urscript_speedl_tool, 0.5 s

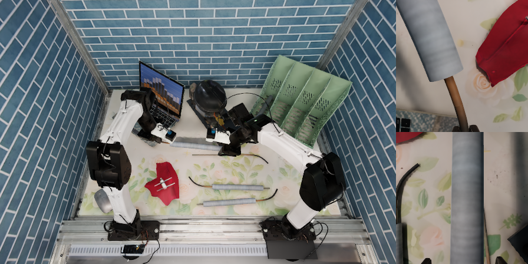R 83 787 388, -51 86 3, 10 2 100, 48. L -181 784 429, 22 97 -13, -47 -1 -88, 5. Camera 935, -1 86 51, 100 2 0

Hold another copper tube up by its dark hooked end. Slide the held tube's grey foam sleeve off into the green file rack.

speedl(in_tool([0.030, -0.010, 0.022, 0.03, -0.01, -0.03]), a=5) # right
rq_move(253) # right
speedl(in_tool([0.000, -0.001, 0.001, 0.00, 0.00, 0.00]), a=5) # left
rq_move(255) # left
